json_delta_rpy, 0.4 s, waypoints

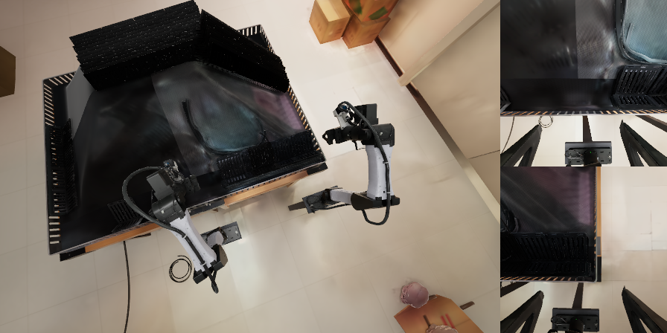R 271 -349 319, 47 2 -88, 0 -100 -3, 92. L 267 348 325, 49 -1 -87, -1 -100 1, 92. Camera 41 133 1072, 26 -9 -96, -33 -95 0

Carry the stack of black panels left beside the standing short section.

{"right": {"position": {"x": 1.6, "y": 4.7, "z": -20.0}, "rotation": {"roll": -4.1, "pitch": -0.8, "yaw": 8.2}}, "left": {"position": {"x": 1.3, "y": -26.9, "z": -20.0}, "rotation": {"roll": -5.5, "pitch": 1.4, "yaw": 7.6}}}
